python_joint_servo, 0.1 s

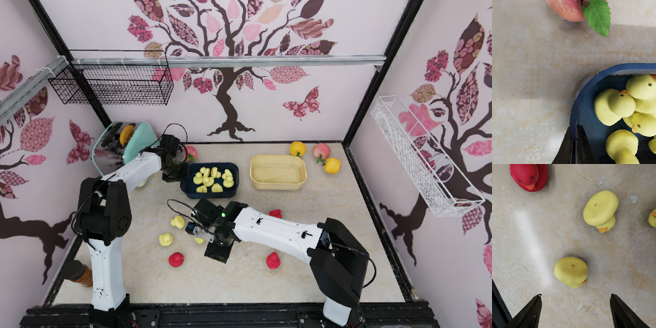R joints 58 104 79 -52 -3 -16, 196 29 85, 8 21 -97, 96 -27 2, 70. L joints -11 127 102 -44 3 -12, 501 205 51, 34 -10 -93, 2 -99 12, 6. Camera -64 -53 796, 65 -1 -76, -2 -100 0
right.servo_j([1.015, 1.815, 1.377, -0.909, -0.053, -0.274])
right.gripper.move(0.070)
left.servo_j([-0.185, 2.219, 1.781, -0.774, 0.048, -0.216])
left.gripper.move(0.006)

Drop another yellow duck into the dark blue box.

right.servo_j([1.024, 1.825, 1.377, -0.931, -0.056, -0.274])
right.gripper.move(0.071)
left.gripper.move(0.000)
